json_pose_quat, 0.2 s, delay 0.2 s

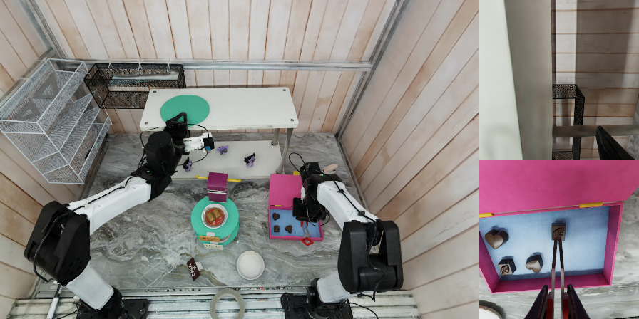R 263 -299 80, 6 -1 -100, -16 -99 0, 19. L 491 101 318, 98 -18 -2, -2 -1 -100, 70. Camera -118 -57 882, 63 -2 -78, -2 -100 1
{"right": {"position": [0.263, -0.299, 0.080], "rotation": [0.002, 0.996, -0.081, 0.032], "gripper": 0.019}, "left": {"position": [0.491, 0.101, 0.318], "rotation": [0.444, -0.460, 0.547, -0.540], "gripper": 0.070}}

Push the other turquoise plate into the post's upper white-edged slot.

{"right": {"gripper": 0.013}, "left": {"position": [0.458, 0.101, 0.295], "rotation": [0.432, -0.476, 0.574, -0.507]}}
